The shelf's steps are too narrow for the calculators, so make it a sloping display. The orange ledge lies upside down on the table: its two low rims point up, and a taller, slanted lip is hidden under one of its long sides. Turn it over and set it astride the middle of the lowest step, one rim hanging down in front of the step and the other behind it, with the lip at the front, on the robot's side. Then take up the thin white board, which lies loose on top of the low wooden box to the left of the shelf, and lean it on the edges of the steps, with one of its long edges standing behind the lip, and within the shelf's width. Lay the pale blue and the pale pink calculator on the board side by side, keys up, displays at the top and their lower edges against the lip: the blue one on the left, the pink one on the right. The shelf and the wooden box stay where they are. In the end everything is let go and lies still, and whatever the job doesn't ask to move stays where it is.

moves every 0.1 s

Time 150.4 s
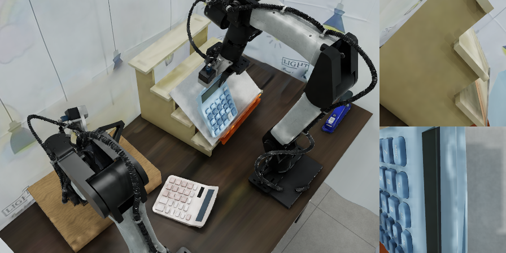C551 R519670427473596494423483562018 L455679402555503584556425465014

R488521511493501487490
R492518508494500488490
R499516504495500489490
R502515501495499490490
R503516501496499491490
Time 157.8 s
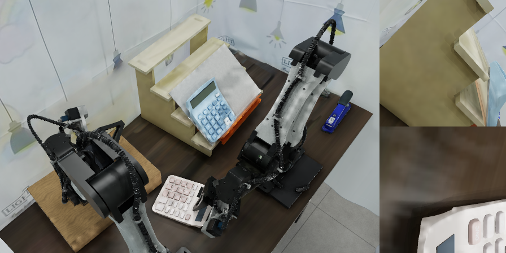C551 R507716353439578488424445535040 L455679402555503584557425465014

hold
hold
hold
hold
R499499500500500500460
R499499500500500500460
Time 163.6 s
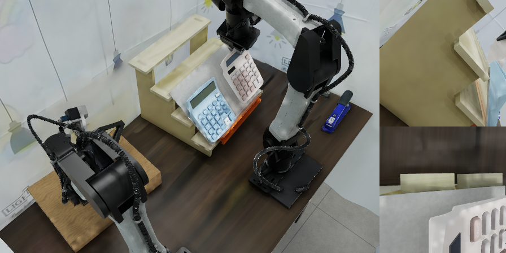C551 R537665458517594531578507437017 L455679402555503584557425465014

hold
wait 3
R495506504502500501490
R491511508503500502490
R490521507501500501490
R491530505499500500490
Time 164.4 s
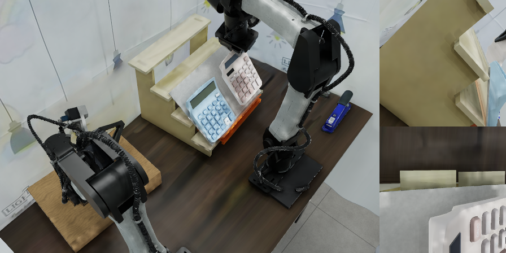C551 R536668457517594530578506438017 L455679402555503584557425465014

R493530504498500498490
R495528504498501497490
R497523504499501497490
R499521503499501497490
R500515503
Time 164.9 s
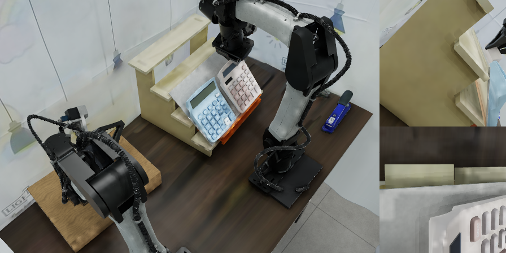C551 R535675457520594527579501438017 L455679402555503584557425465014

R499512503
R500510503
R500510502
R500510502
R500510502
R500508502
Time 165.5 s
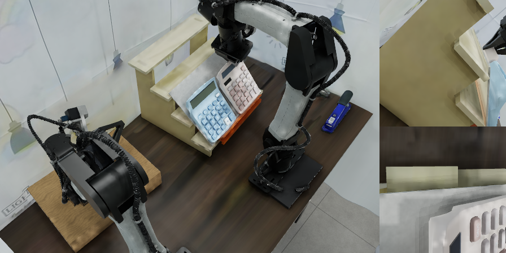C551 R535677458520594528578501438017 L455679402555503584557425465014

R501505501
R501503500
R501502499
R501502499
R502502499
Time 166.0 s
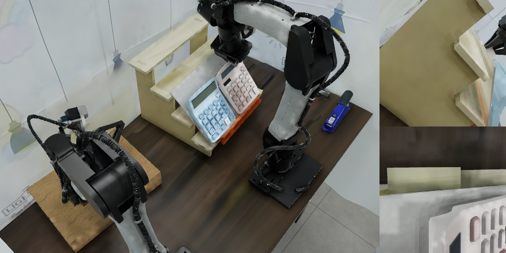C551 R534677458520594528578502438017 L455679402555503584557425465014

R502501499
R502501498
R502501498
R502501498
R502501498
R502501498
R502501498
R502501498
R502501498
R501501498499500500525
R501501498499500500525
R501500498499500500521
R498497501
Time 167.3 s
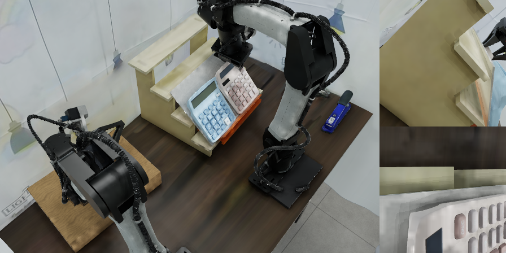C551 R535679457522594527578499438040 L455679402555503584557425465014

R497496502
R497496502
R498495501499500500500
R498494499497500499500
R498482501499501500500
R497470502502502502500
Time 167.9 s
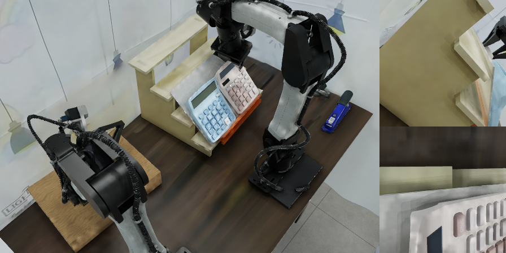C551 R535677458523594525578497438040 L455679402555503584557425465014

R494458500507501505500
R492454497510500506500
R492463494509499506500
R494468494508500506500
R499476495507501505500
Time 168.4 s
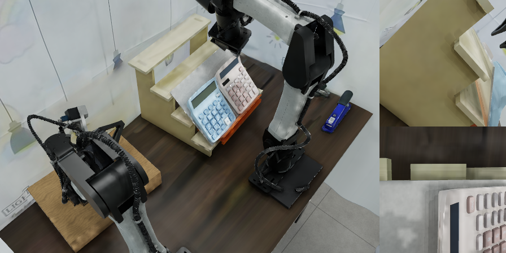C551 R532665458519593531579505438040 L455679402555503584557425465014

R500481497506501504500
R500486498505501503500
R500486499505500503500
R499486499505500503500
R499487500505500504500
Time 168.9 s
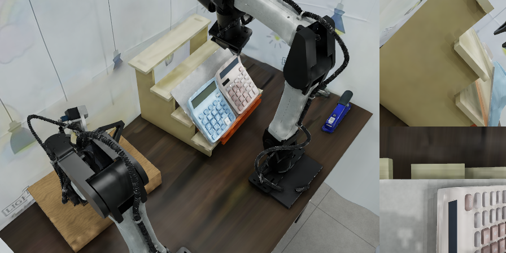C551 R532664457518593533578506438040 L455679402555503584557425465014

R499488500504500503500
R500492500503500502500
R499496501
hold
hold
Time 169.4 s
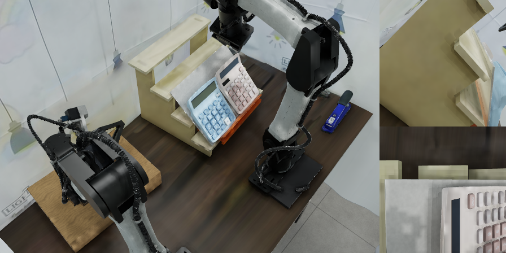C551 R532661457516592536578510438040 L455679402555503584557425465014

hold
hold
hold
hold
hold
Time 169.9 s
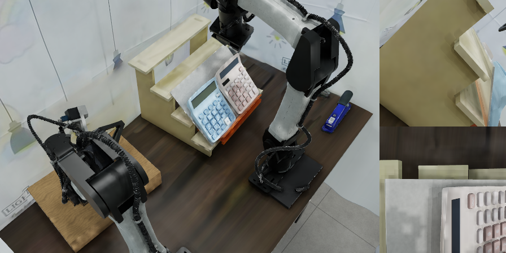C551 R532661457516592536578510438040 L455679402555503584557425465014

hold
hold
hold
hold
hold
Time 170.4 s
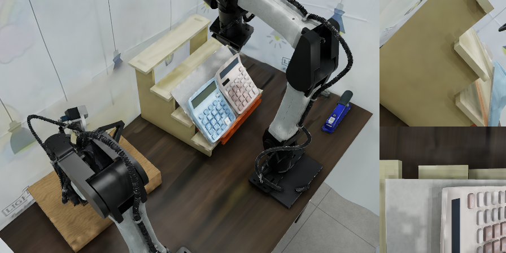C551 R532661457516592536578510438040 L455679402555503584557425465014

done
